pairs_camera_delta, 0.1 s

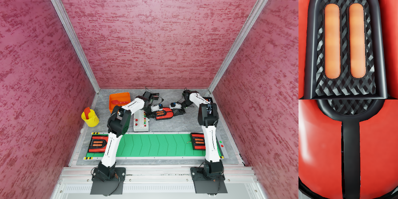R 213 115 1047, -63 59 51, -20 -76 62, 50. L 31 130 1002, 41 52 75, 19 75 -63, 40. Camera 892, 1 -64 -77

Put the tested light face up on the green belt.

R: position x=+0 y=+0 z=+0 rotation rx=+0.1 ry=+0.0 rz=-0.1 | L: position x=+1 y=-3 z=-4 rotation rx=+0.5 ry=+0.2 rz=-0.5 grip=-1
